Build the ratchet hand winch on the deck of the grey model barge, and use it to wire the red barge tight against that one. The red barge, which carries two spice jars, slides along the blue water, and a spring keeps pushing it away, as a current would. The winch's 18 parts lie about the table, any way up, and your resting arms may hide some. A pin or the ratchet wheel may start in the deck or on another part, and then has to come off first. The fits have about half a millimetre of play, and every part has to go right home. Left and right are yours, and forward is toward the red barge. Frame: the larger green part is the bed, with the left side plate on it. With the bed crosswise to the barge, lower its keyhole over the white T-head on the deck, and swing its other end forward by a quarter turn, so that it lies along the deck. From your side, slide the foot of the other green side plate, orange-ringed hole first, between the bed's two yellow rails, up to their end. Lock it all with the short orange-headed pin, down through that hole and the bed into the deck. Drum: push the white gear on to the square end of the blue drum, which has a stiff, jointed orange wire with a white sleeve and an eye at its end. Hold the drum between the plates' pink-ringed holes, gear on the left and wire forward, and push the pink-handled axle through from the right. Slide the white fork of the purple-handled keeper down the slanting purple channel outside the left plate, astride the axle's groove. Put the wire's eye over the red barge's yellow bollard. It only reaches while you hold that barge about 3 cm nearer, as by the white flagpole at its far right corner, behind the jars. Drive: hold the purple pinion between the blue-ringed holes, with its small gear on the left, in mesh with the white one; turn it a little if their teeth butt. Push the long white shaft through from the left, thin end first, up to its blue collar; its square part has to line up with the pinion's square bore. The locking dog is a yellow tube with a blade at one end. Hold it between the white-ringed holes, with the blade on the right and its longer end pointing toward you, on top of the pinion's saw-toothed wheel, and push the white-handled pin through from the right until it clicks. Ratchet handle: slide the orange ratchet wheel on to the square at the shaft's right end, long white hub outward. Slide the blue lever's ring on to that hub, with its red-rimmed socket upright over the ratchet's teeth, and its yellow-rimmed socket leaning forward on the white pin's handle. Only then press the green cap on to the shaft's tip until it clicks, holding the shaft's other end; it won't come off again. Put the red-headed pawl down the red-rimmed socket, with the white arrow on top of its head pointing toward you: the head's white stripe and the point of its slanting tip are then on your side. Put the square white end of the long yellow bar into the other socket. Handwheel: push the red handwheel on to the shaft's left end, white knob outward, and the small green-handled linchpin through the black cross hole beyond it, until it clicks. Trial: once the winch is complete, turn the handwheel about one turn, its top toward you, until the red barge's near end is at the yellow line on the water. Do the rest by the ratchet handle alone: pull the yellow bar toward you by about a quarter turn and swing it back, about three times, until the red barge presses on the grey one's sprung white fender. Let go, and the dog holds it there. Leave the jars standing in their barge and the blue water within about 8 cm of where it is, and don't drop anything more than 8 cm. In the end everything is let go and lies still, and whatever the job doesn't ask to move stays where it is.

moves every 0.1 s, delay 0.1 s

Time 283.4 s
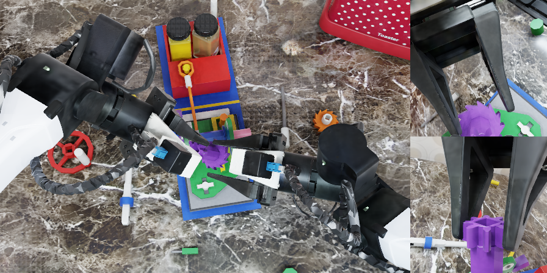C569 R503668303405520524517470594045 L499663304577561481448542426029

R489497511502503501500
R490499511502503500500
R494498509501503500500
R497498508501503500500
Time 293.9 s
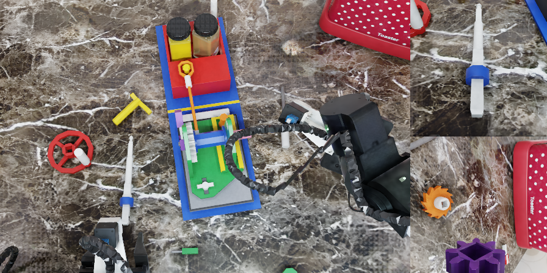C569 R558678322513571569536432564021 L464705281500555584600499501056

hold
hold
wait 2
L502503503499500499472
L505506507499501499472
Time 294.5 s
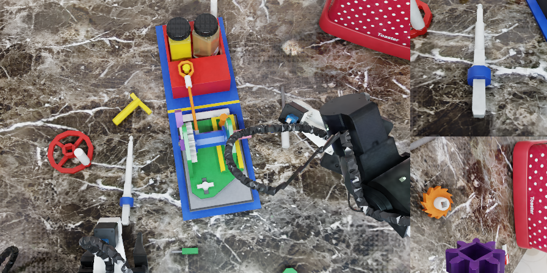C569 R558678322513571569536432564021 L464705281500554584600499500049

L506508512499501499485
L508509515
L509508515500502498500
L510508515500503498500
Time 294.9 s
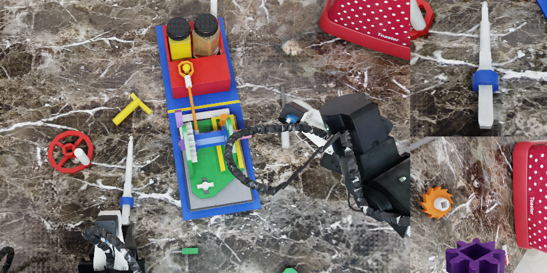C569 R558678322512571569536432564021 L462708284498555583600502501028

L510506515500503497500
L511505515501502496500
L512505514501502496500
L512505513501502496500
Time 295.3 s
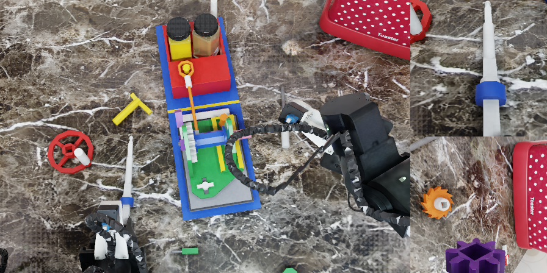C569 R558678322512571569536432564021 L462710289498556583600503501028

L510505512501501496500
L509506512500501497500
L508505510500501497500
L508505508500501497500
